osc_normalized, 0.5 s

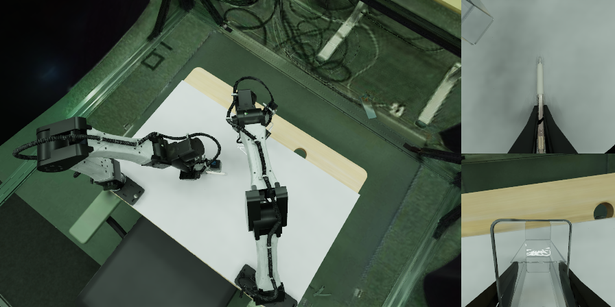R 406 4 68, 30 -5 -95, -13 -99 1, 60. L 205 81 14, 23 -44 -87, -88 -47 0, 9. Camera 63 -130 996, 24 17 -96, 57 -82 0

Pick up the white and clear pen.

[0.003, 0.004, 0.219, 0.008, -0.002, 0.000, -0.04, -0.010, 0.010, 0.319, 0.001, 0.006, 0.012, 0.94]
